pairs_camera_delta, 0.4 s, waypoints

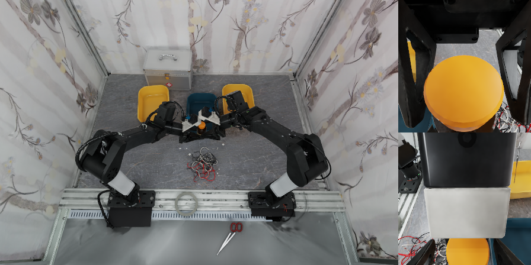R 16 -15 892, -85 28 44, -2 -86 51, 68. L 5 4 929, 93 19 33, 0 87 -50, 40. Camera 963, 0 -48 -88

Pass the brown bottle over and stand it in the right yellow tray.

R: position x=-1 y=-2 z=+3 rotation rx=+0.3 ry=+1.0 rz=+0.6 grip=-1 | L: rotation rx=+0.1 ry=-0.1 rz=-0.1 grip=-40
